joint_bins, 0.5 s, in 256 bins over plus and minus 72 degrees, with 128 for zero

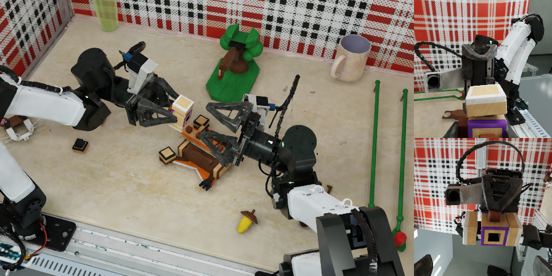R joints 27 61 18 61 -54 103, 186 -59 272, 14 98 17, 5 16 -99, 94. L joints -29 84 37 63 73 -16, 202 10 269, -21 -97 8, -98 22 1, 42. Camera -397 -216 952, 62 17 -77, 27 -96 0

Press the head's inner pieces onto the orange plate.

128 127 128 127 129 128 255 128 128 128 128 128 128 0
